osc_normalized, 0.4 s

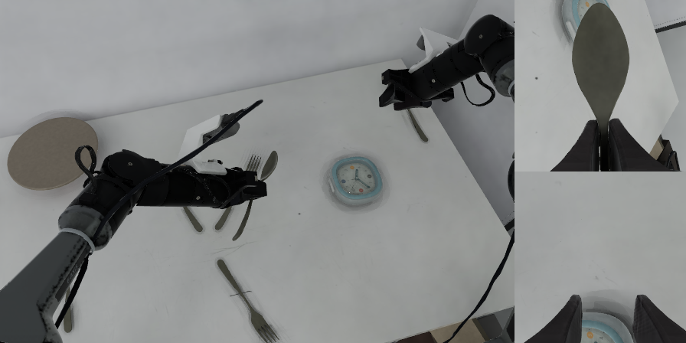R 479 -337 136, 34 33 -88, -17 -90 -40, 28. L 338 -37 172, 8 -81 -59, -37 -57 73, 5. Camera 13 44 770, 51 -13 -85, -25 -97 0

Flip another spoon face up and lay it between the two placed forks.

[0.146, -0.225, -0.182, -0.243, 0.005, 0.163, 0.40, -0.016, -0.027, -0.086, 0.087, -0.189, -0.209, 1.00]
